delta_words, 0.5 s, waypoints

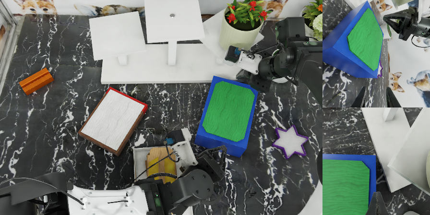R 218 718 451, -46 83 31, 31 -18 93, 0. L 135 711 228, 61 35 71, 48 -88 1, 29. Camera 836, -1 90 44, 100 1 0

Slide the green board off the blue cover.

R left 1 down 11 tipnear 1 L left 1 down 13 near 5 tipaway 3 ccw 21 tipright 20 open 1
